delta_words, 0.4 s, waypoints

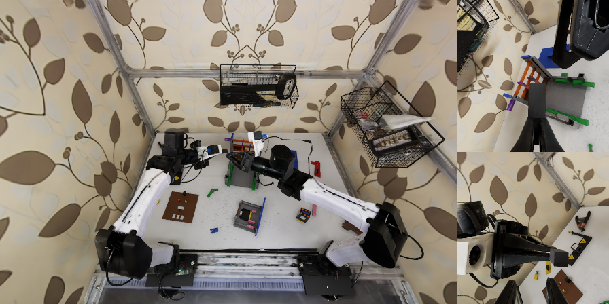R 8 550 428, -90 6 44, 34 72 61, 28. L -54 581 467, 78 42 46, 19 54 -82, 7. Camera 889, -1 78 63, 100 1 0

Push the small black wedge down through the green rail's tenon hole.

R right 14 down 16 away 9 tipnear 2 cw 3 tipright 3 open 1 L right 1 up 4 near 3 tipright 1 close 7
